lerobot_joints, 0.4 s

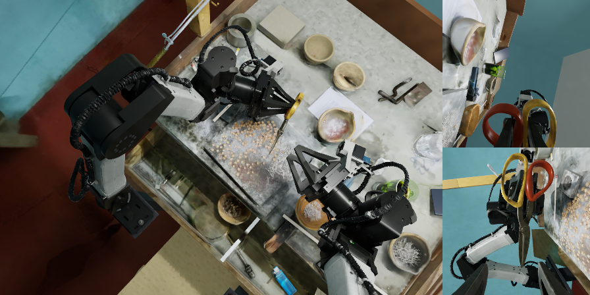R joints 8 98 45 36 -74 78, 338 -18 180, 12 99 -8, -9 -7 -99, 55. L joints -3 114 48 62 62 -101, 428 62 144, 43 -90 -3, 23 8 97, 15. Camera 145 21 740, 17 14 -97, 69 -72 2
{"right_j1.pos": 7.9, "right_j2.pos": 98.1, "right_j3.pos": 44.7, "right_j4.pos": 35.9, "right_j5.pos": -74.3, "right_j6.pos": 78.1, "right_grip.pos": 58, "left_j1.pos": -2.7, "left_j2.pos": 114.0, "left_j3.pos": 47.9, "left_j4.pos": 62.3, "left_j5.pos": 61.8, "left_j6.pos": -100.9, "left_grip.pos": 16}

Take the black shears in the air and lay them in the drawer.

{"right_j1.pos": 7.9, "right_j2.pos": 98.1, "right_j3.pos": 44.7, "right_j4.pos": 35.9, "right_j5.pos": -74.3, "right_j6.pos": 78.1, "right_grip.pos": 59, "left_j1.pos": -2.8, "left_j2.pos": 112.9, "left_j3.pos": 46.1, "left_j4.pos": 68.9, "left_j5.pos": 64.9, "left_j6.pos": -101.0, "left_grip.pos": 0}
